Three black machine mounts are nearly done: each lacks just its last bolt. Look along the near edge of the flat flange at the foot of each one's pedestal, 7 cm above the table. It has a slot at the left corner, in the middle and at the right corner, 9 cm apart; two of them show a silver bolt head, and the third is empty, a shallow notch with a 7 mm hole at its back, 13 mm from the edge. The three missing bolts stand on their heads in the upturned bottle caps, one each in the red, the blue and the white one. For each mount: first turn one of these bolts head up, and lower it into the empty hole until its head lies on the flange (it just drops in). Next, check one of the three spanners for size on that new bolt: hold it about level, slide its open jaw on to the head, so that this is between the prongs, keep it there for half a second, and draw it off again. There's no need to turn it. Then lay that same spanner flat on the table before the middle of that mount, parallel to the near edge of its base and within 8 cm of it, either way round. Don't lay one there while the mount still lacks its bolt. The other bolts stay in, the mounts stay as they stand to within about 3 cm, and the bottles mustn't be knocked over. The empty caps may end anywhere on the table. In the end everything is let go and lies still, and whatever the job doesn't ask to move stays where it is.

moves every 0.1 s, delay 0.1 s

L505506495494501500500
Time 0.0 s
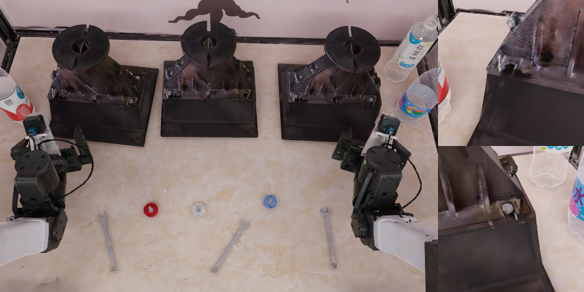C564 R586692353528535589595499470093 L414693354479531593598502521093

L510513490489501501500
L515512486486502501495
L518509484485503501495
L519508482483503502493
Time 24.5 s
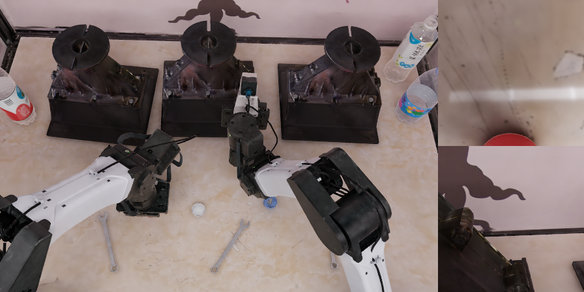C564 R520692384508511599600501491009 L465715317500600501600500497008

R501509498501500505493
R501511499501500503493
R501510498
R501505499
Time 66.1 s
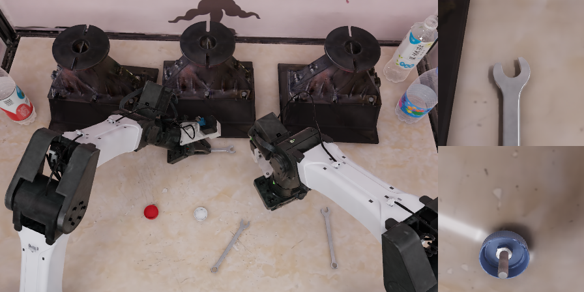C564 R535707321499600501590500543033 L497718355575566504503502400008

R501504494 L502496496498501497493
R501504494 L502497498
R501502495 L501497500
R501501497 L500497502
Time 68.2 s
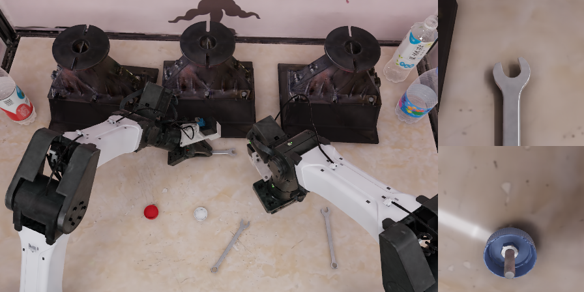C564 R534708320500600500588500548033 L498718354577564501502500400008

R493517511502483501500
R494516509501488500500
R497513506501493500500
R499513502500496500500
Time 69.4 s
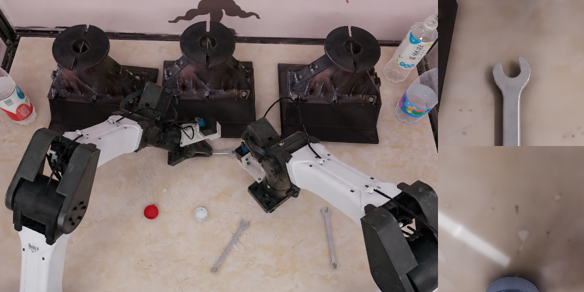C564 R532715323499600501578500562033 L498718354577564501502500400009

hold
hold
hold
R500500500500500500467
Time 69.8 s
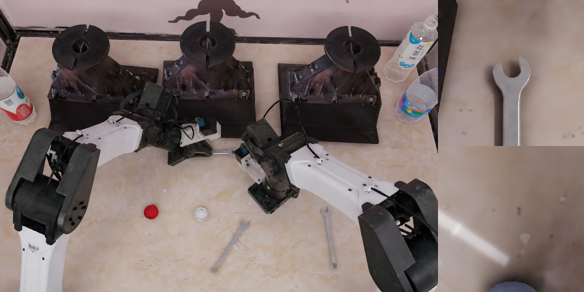C564 R532715323500600500578500563033 L498718354577564501502500400009

R500500500500500500467
R500500500500500500488
hold
hold
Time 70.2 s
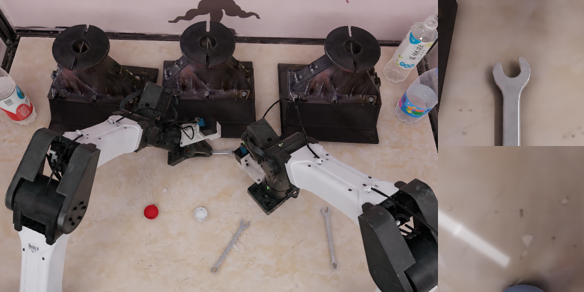C564 R532715323499600501578500563000 L498718354577564501502500400009

hold
hold
hold
hold
hold
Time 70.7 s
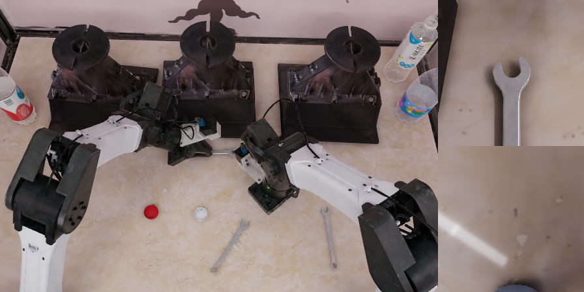C564 R532715323500600501578499563000 L498718354577564501502500400009

hold
hold
hold
hold
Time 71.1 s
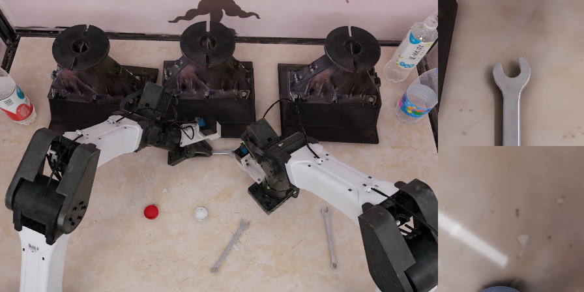C564 R532715323500600501578500563000 L498718354577564501502500400009

hold
hold
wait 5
R502494498499500499514
R503489496498500499508
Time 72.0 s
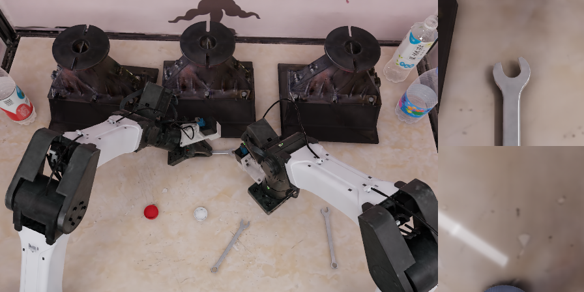C564 R532715323500600501578500563002 L498718354577564501502500400009

R503481496499504499511
R502473498501508500505
R501472499503517502524
R501473499505525503520
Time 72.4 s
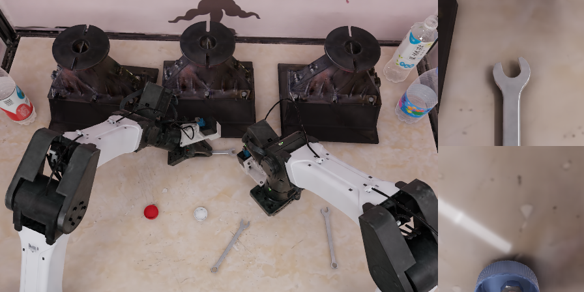C564 R534714320503600496580500560019 L498718354577564501502500400009

R500477501505521503510
R500484501504514502500
R500489501503508502500
R500490501502505501500
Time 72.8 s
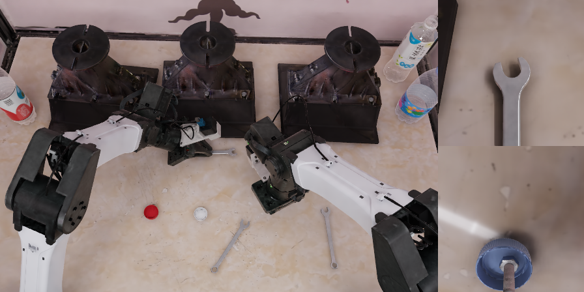C564 R534710319501600498589500546034 L498718354577564501502500400009

R500490501502503502500
R499490502503502502500
R498490502503501502500
R498493502
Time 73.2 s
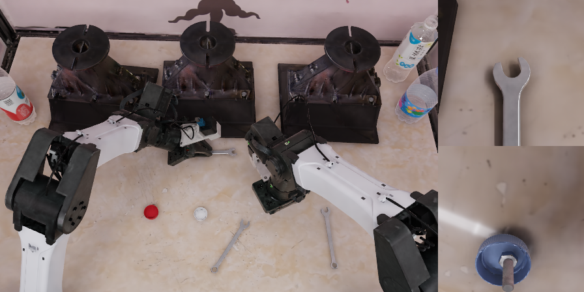C564 R535709319501600499590500543034 L498718354577564501502500400009

R499497501
hold
hold
R497505505501493500500
R493510509502487500500
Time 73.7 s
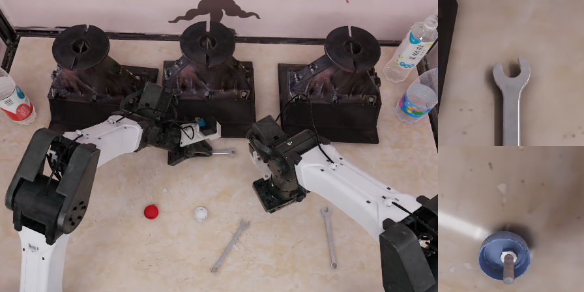C564 R534708320500600500590500543034 L498718354577564501502500400009

R493515509502487500500
R494520508501489500500
R495522505500492500500
R497521502499495499500
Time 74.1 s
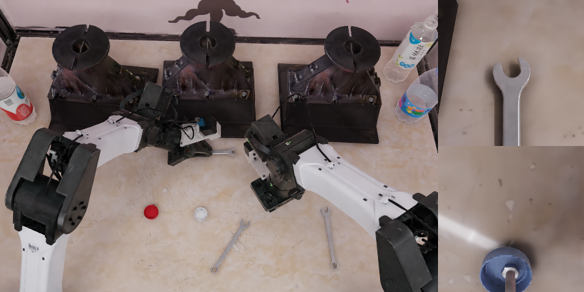C564 R533709321499600502587500550034 L498718354577564501502500400009

R499519500498496499500
R499518500498497499500
R500516499498497499500
R500514499498497499500
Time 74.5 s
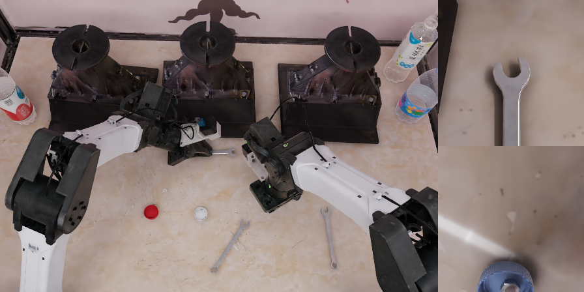C564 R533712322499600502586500551034 L498718354577564501502500400009

R500512499499497499500
R499511500499498499500
R500511499498498499500
R499510500499498499500
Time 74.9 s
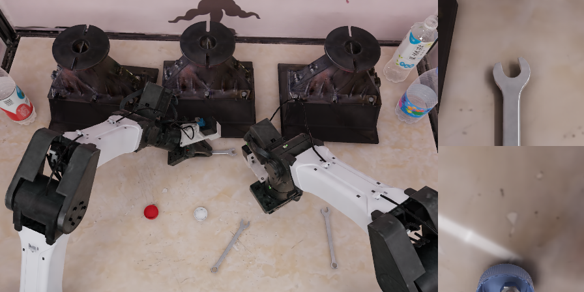C564 R533713322499600502586500552034 L498718354577564501502500400009

R500509499
R500506499
R499503500
R499500501
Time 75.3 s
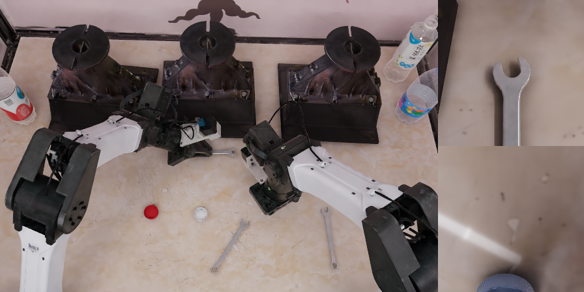C564 R533715321500600501585500553034 L498718354577564501502500400009

hold
hold
hold
R499499500500500500483
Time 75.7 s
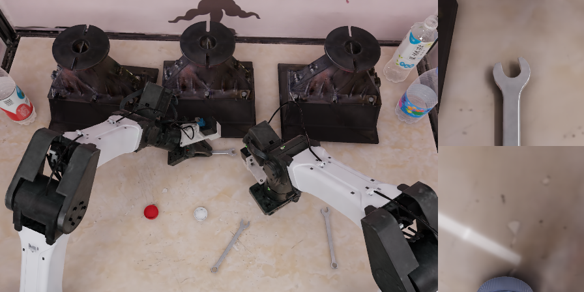C564 R533716321500600501585500553034 L498718354577564501502500400009

R499499500500500500483
R499499500500500500490
hold
hold
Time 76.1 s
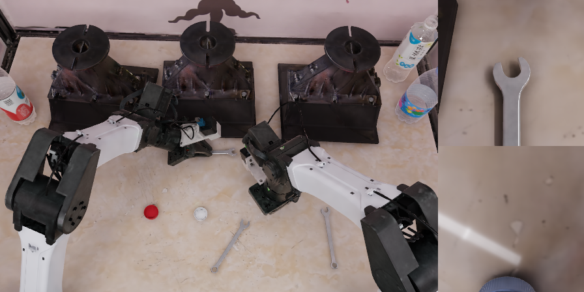C564 R533716321500600501585500553017 L498718354577564501502500400009

hold
R500499500500500500493
R500499501500500500493
hold
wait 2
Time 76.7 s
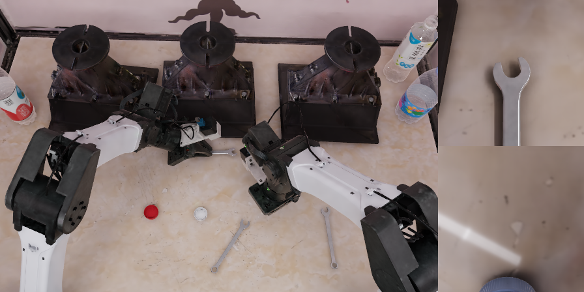C564 R533715321500600501585500553010 L498718354577564501502500400009

hold
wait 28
R500500500500500500491
R500500500500500500491
hold
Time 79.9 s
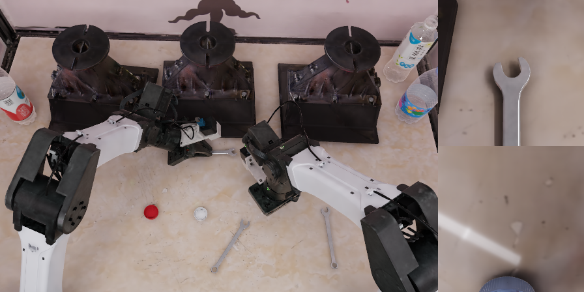C564 R533715321500600501584500554002 L498718354577564501502500400009

hold
hold
hold
hold
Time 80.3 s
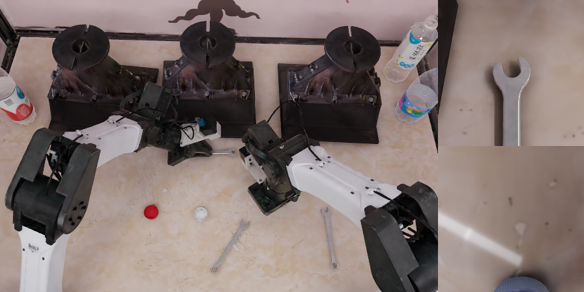C564 R533715322499600501584500554004 L498718354577564501502500400009

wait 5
R501495499 L500499500500500500519
R501489499502500501497 L500500500500500500519
R496478502506500505497 L500494498499500500514
R491467507511499510497 L500488497
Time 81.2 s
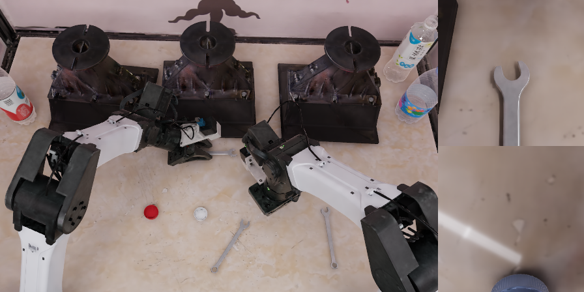C564 R533715321500600500584500554004 L498718354577564501502500400026

R478451512521496521497 L501473495497499497500
R467443516529492530497 L502461494495499493500
R460443515533488536497 L500449486484493483505
R454444516535485539497 L498443477473488474505
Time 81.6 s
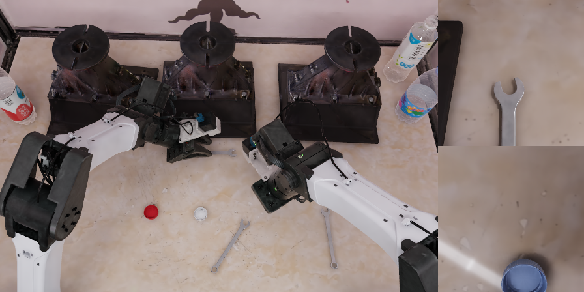C564 R530704323484597518583503556004 L498710353579562502503499400027

R452446515536483540497 L491446469463482469506
R452444515538483540497 L487450468459480467500
R453441513539483540497 L488454471458479467505
R455436512539483540497 L490454474460480468500
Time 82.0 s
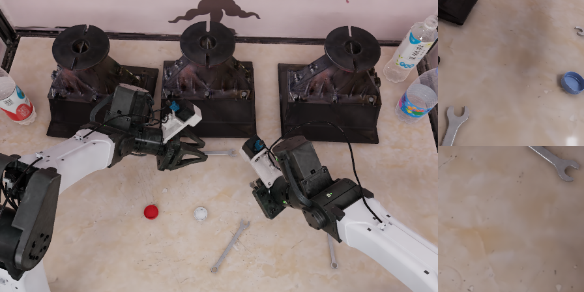C564 R521695325452578541573510567004 L494695342591541502518464408034

R460436510537484537497 L491456478462481471505
R464437508536485534497 L491456481465481472500
R470440505533487531497 L489458483464481473505
R474444503530488529497 L488461483464480473500
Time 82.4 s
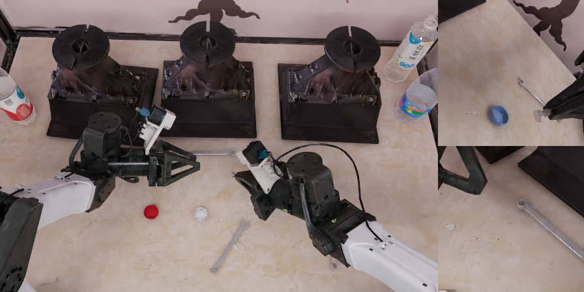C564 R512687327429548551562509578004 L491686332598520510522426436040

R477452501526489526497 L486463484461478473505
R480456499524490524497 L486465482459477473500
R483457497522491523497 L489470483462481476500
R484457496521492522497 L493477484467486480500
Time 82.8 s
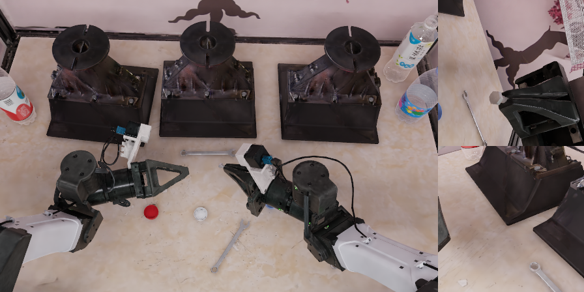C564 R506681329418525552555504584004 L487678323597506525512404475045

R486466495517492519497 L495487494477491486500
R487476494513493516497 L496497501485493492500
R491480493510494512497 L497501505492495496500
R494479491508495509497 L498503504496496498500
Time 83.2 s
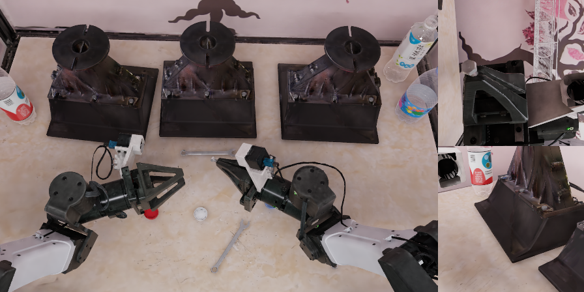C564 R502679331414510551551502586004 L486673320595500531501400497045

R496477491508496508497 L498503503498497499500
R497479491506496506497 L498503503499497499500
R497482492505497505497 L498503502
R497485492504497505497 L499503502
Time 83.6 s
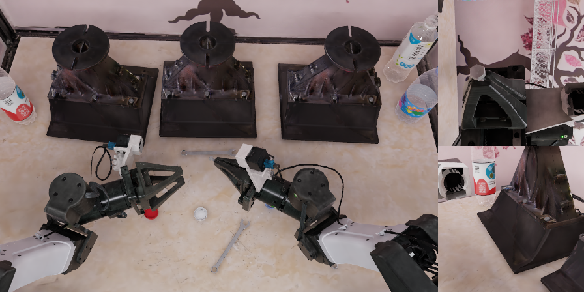C564 R501677330413506550550501587004 L485672320594499533500400499045

R498485493504497505497 L500503501
R500488495504498504497 L500503501
R500491498503499502497
R501494499
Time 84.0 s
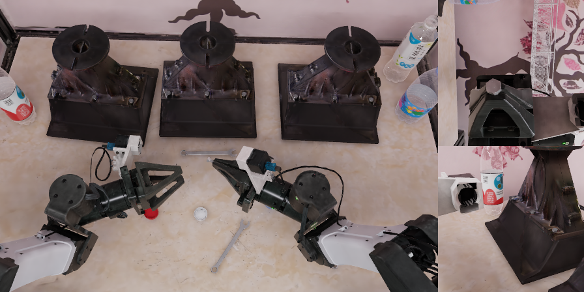C564 R500674329412501547547500588004 L485673321594499534499400499045

R501497500
hold
R500502501
R500502501
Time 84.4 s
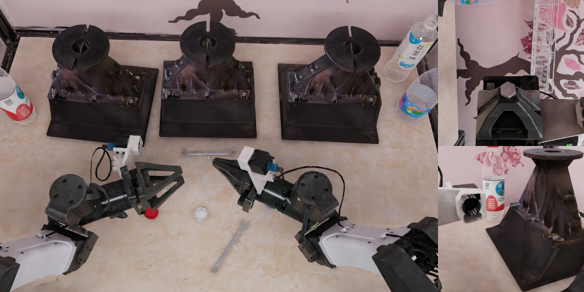C564 R501673328412499547547499588004 L485673321594499534499400500045

R500502501
R500502501
R500502501
R500502501
R500502501
R500502501
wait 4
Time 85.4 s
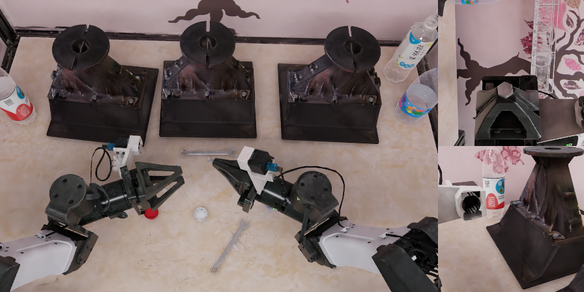C564 R501673328412500547547499588004 L485673321594499534499400500045

hold
L499500510500487500500
L499500520500473499500
L501499521500467499500
L499495522501465498500
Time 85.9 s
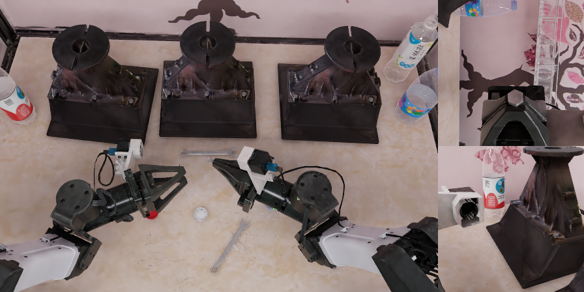C564 R501673328412500547547500588004 L487675321590501543500400502045

L496492522502465498500
L494493521502464498500
L496494519502466498500
L498495519501467498500
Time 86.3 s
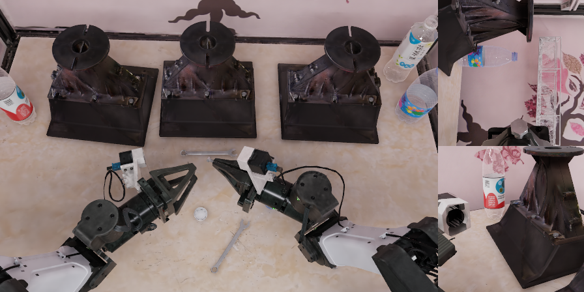C564 R501673328412500547547500588004 L491676323575501566500400501045

L504495522501473499500
L510491525502478498500
L509490524502486498494
L507492521502492498494
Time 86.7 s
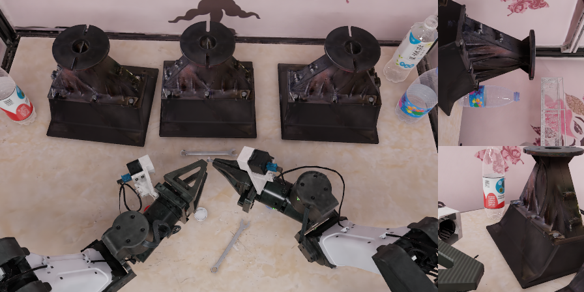C564 R501673328412500547547499588004 L496676326561501580500400501044

L503493513502496498500
L501493509502498498500
L499491507502498498500
L499490506502498498500
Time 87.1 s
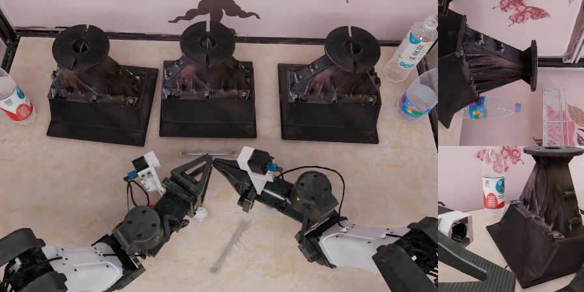C564 R501673328412500547547499588004 L498677329558502581501400501040

L499490506502498498500
L499490506502498498500
L499492505
L499494503
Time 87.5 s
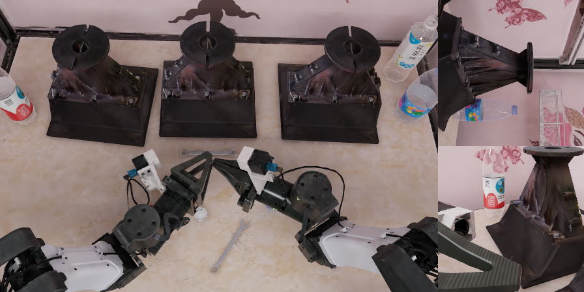C564 R501673328412500547547499588004 L498676330557500582499400500040

L499497501
L499498501
L500498500
L500498500
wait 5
L500499500500500500461
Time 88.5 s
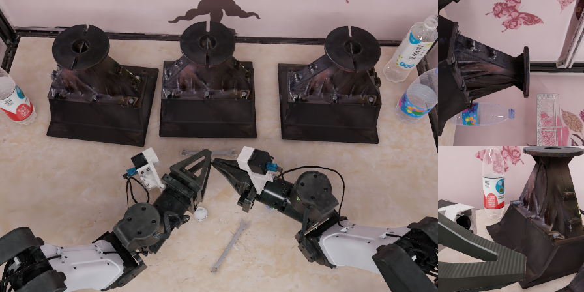C564 R501673328412500547547499588004 L498675331556499583499400500040

L500499499500500500461
L501500500500500500485
L501500500500500500492
L501500500500500500492
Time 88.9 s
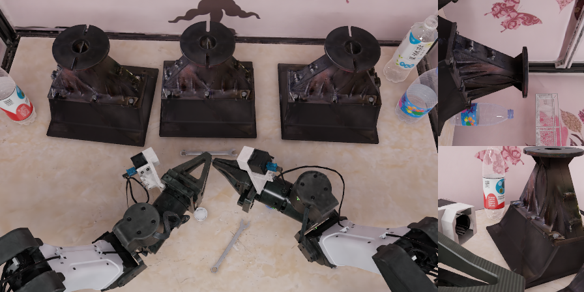C564 R500673328412500547547499588004 L498675331556499583499400500009

L501500499500500500492
L501500500
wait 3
R500500500500500500517
R500500500500500500517
R500500500500500500513
L499503499
L499503499
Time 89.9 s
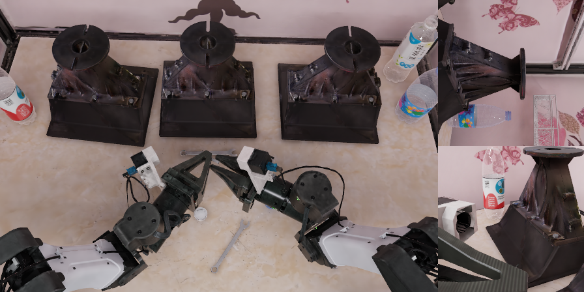C564 R500673328412500547547499588020 L498674331556498583498400499009

L500503498
R505501497 L500503498
R510501493499499500500 L499503498
R522508490496501498500 L495505501499501501492
R531513486493503497500 L491506503498503502492
R535524486483509494500 L480511507498501508492
R533534485475514491500 L470514510499500514492
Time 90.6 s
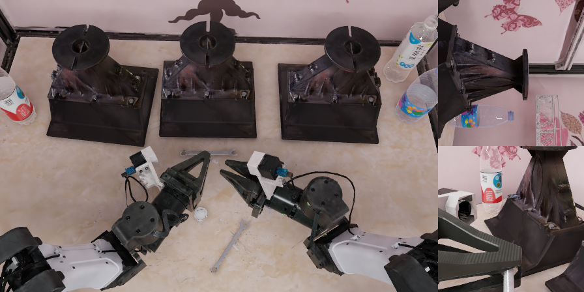C564 R506674326413503549549501587020 L496675332556500583500400500009

R528542485467518490500 L454517514501497525492
R527549486463521488500 L442521517503495535492
R526558483457524486506 L432522520506492543492
R529564481454526484506 L429522521507492548492
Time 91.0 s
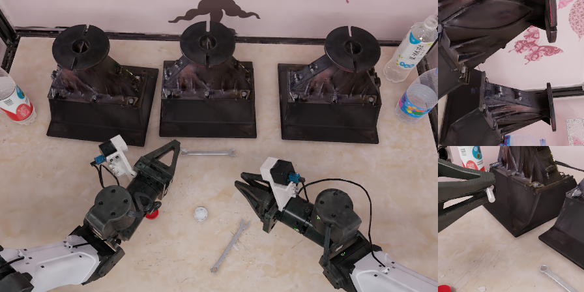C564 R513678321421519558561517578021 L479677339547507588521402497009

R538563477453531481507 L428523522508491551492
R545557474454534480500 L427520523509491552492
R559544469459538477506 L427517523510490553492
R571537463463541474500 L427515524511490553492
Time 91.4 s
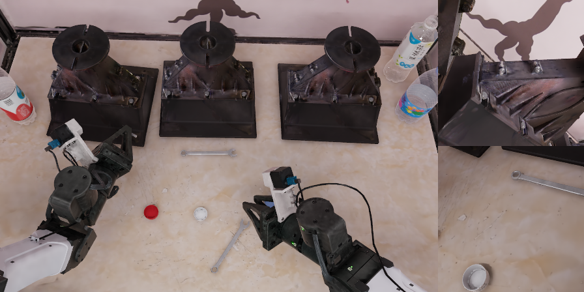C564 R520691313440553560580534550030 L452680349525515596564423495009

R584527458471541471505 L428515524510490554492
R593518454477541469500 L428509524511490553492
R594510455483538469505 L439503522511493547492
R591502457488535471500 L451497521510495541492
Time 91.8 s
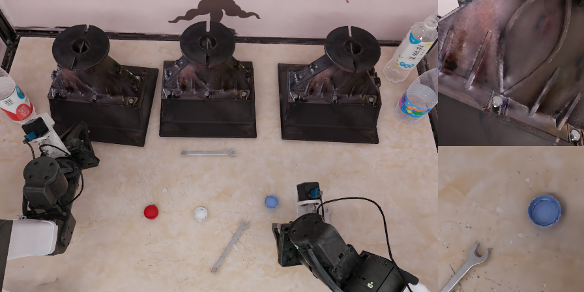C564 R537694301473578557596525511036 L426690357501519598593465505009

R578500464491530475500 L467495517508498532492
R566499470493526480500 L476497513505499525492
R549499480496521486500 L487496508504500516492
R535498486498517490500 L494496505503501509492
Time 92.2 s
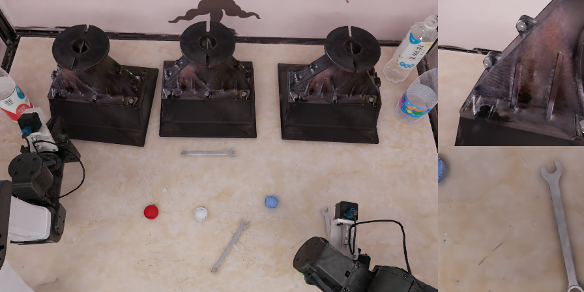C564 R555693291501585552599508485038 L414692361491513599599495509009

R524498492500512493500 L499495504503502504492
R518497496501508495500 L499496503503502502492
R515498498501505495500 L499497503
R513498499501503495500 L499499503
